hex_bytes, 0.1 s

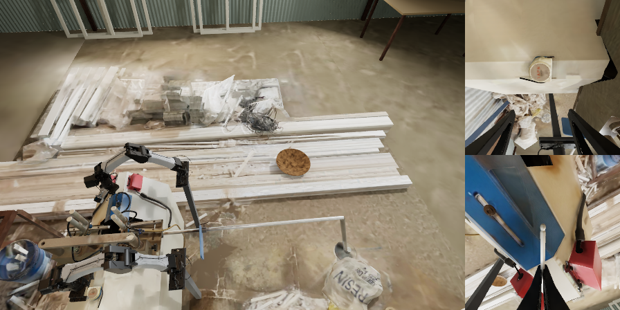R -780 1376 753, -8 100 -1, -90 -6 43, 4. L -694 1300 194, 4 100 -2, -7 2 100, 81. Camera 1414, 0 79 61, 100 0 0

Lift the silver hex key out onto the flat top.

84F7C98028167E6726FFF8028028077FF7F980120F
